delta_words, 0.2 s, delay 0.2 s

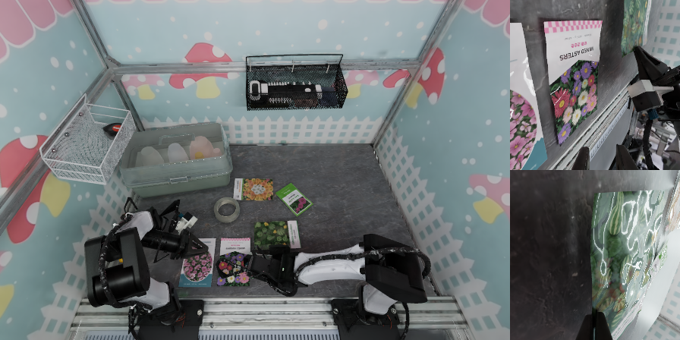R 82 832 304, 2 71 70, -4 -70 71, 1. L -173 782 287, 85 52 -2, 52 -85 5, 20. Camera 881, 0 78 63, 100 0 0

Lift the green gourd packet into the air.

R left 6 up 22 away 6 tipaway 3 tipleft 2 close 1 L right 0 tipaway 0 open 1
